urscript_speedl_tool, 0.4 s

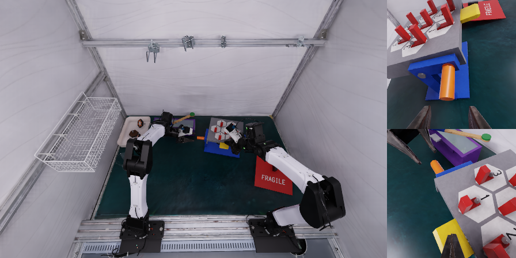R 175 682 502, -61 59 53, 65 0 76, 0. L -9 730 576, 92 38 3, -13 38 -92, 37. Camera 887, 0 75 66, 100 0 0

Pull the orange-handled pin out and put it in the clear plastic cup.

speedl(in_tool([0.000, 0.000, 0.000, 0.00, 0.00, 0.00]), a=5) # right
rq_move(255) # right
speedl(in_tool([0.000, 0.000, 0.001, 0.00, 0.00, 0.00]), a=5) # left
rq_move(151) # left
